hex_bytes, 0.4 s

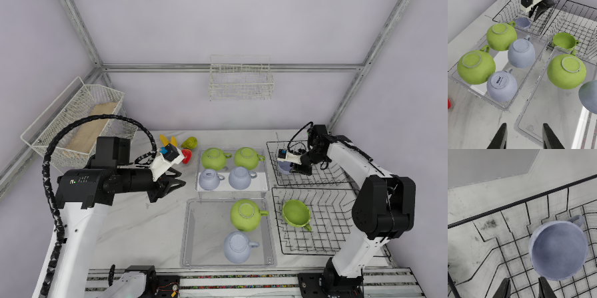R 305 688 469, -28 93 23, 26 -16 95, 27. L -125 475 286, 70 60 38, 48 0 -88, 30. Camera 796, 1 76 64, 100 -1 0

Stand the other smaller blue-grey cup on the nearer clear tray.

7D785882E8057F380BB3E800800800800800800AD3
